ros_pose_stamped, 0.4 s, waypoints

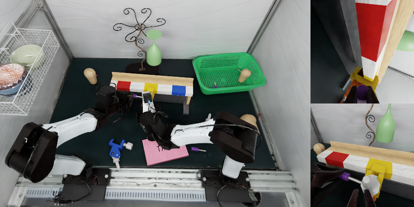R 290 54 190, 95 25 -17, 25 -97 -2, 9. L 347 126 152, 75 -47 -46, 48 -9 87, 15. Camera -153 -1 861, 54 1 -84, 2 -100 0
right_pose: {position: {x: 0.2904, y: 0.0541, z: 0.1902}, orientation: {x: -0.758, y: -0.092, z: -0.640, w: 0.089}}
right_gripper: {position: 0.0092}
left_pose: {position: {x: 0.3466, y: 0.1260, z: 0.1517}, orientation: {x: 0.707, y: 0.480, z: 0.209, w: 0.476}}
left_gripper: {position: 0.0153}

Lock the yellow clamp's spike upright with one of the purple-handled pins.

right_pose: {position: {x: 0.3060, y: 0.0407, z: 0.2048}, orientation: {x: -0.751, y: -0.060, z: -0.652, w: 0.086}}
right_gripper: {position: 0.0086}
left_pose: {position: {x: 0.3467, y: 0.1260, z: 0.1518}, orientation: {x: 0.707, y: 0.480, z: 0.209, w: 0.476}}
left_gripper: {position: 0.0000}
